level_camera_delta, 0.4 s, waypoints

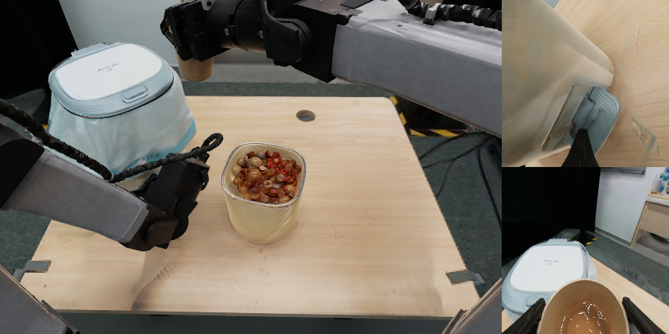R -90 208 464, -65 29 71, 74 0 67, 71. L -181 525 410, -30 56 77, 73 65 -19, 0. Camera 568, 0 75 67, 100 0 0

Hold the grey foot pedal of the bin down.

R499504501499500499498 L496511493496500502500
